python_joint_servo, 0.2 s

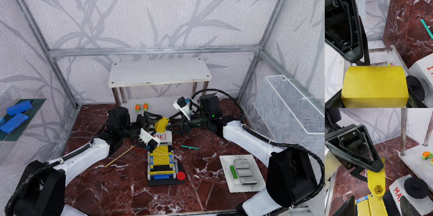R joints 20 88 66 -9 -50 -15, 341 -39 258, 22 91 -34, 93 -31 -20, 59. L joints -25 87 55 12 35 100, 349 20 248, 42 -87 -27, -13 24 -96, 76. Camera -116 22 828, 70 -4 -72, -6 -100 0
right.servo_j([0.354, 1.540, 1.144, -0.160, -0.880, -0.253])
right.gripper.move(0.059)
left.servo_j([-0.444, 1.511, 0.965, 0.218, 0.613, 1.744])
left.gripper.move(0.076)

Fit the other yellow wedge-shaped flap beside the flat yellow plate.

right.servo_j([0.371, 1.541, 1.122, -0.092, -0.860, -0.223])
right.gripper.move(0.060)
left.servo_j([-0.442, 1.512, 0.963, 0.217, 0.612, 1.739])
left.gripper.move(0.065)
